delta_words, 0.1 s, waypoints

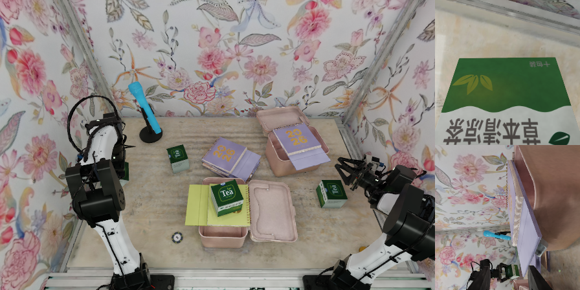R 445 721 500, -61 11 78, 6 99 -9, 33. L -383 762 495, -28 96 -1, -22 -5 97, 77. Camera 886, 0 78 63, 100 0 0

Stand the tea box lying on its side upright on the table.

R right 0 tipaway 0 close 1 L right 32 down 10 near 16 tipaway 4 ccw 2 tipright 23 close 4
